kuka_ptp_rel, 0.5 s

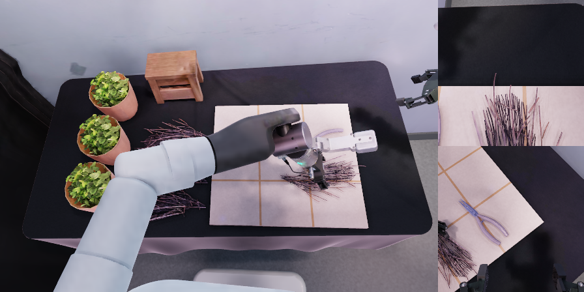R joints 112 61 -116 -65 57 28 61, 554 -343 277, 33 48 -81, 82 -58 -1, 69. L joints -79 -7 105 -57 -62 39 -25, 424 -186 67, 4 -48 -87, -100 -9 0, 68. Camera 137 9 866, 40 12 -91, 8 -99 -10

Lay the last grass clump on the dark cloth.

L: PTP_REL {A1 2.31, A2 -1.37, A3 1.41, A4 3.47, A5 1.30, A6 -2.44, A7 -0.55}
L: GRIP(69.6)
